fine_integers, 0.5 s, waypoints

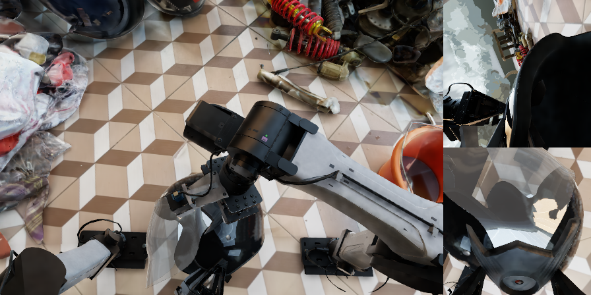R 104 12 241, -31 26 -91, 88 44 -17, 72. L -14 12 218, 84 -52 -15, 4 33 -94, 23. Camera 54 4 725, 32 2 -95, 3 -100 -1
10415,1218,24113,-14671,-22948,-731,7199,-1377,1169,21771,-6598,17981,-13053,2261

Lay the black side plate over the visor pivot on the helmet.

9759,1848,22735,-14597,-22937,-1072,6702,-1376,1169,21772,-6596,17979,-13056,1746
